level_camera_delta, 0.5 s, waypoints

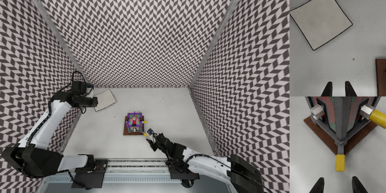R 26 725 208, -61 59 53, 67 2 74, 38. L -357 551 395, 0 86 51, 100 0 1, 17. Camera 799, -1 77 63, 100 1 0

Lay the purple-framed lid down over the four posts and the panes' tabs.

R503509501503505501501 L495494506508501500501
